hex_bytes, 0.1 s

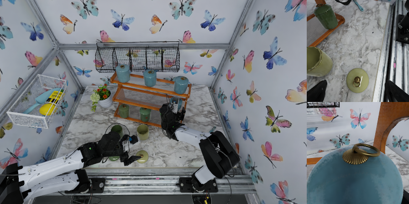R 140 688 524, 36 25 90, 93 -1 -37, 89. L -89 730 269, 76 60 26, 32 0 -95, 88. Camera 872, 0 78 63, 100 0 0

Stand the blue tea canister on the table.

8008008007FB7FD7F8745800800800800800800000
